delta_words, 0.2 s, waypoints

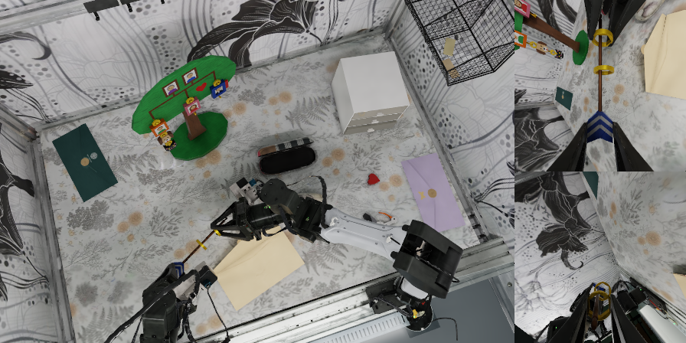R -89 934 139, -93 29 -21, 35 87 -34, 31. L -182 921 35, -2 71 70, 59 58 -57, 31. Camera 1112, 0 96 28, 100 0 0

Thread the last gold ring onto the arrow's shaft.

R left 5 up 1 near 3 tipaway 0 close 31 L right 0 tipaway 0 close 31
